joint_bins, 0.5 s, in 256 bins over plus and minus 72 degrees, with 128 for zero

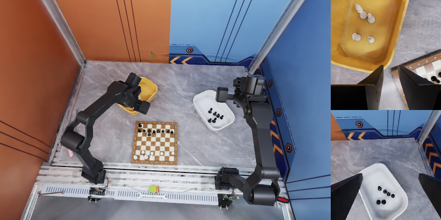R joints -1 71 75 -45 0 1, 355 -316 286, 76 -2 -65, -4 -100 -1, 86. L joints -24 100 82 -56 -1 -3, 347 152 121, 24 -9 -97, -36 -93 0, 22. Camera -105 -19 940, 47 1 -88, 5 -100 1

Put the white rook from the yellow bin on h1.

128 128 128 128 128 128 255 138 149 132 144 128 128 69
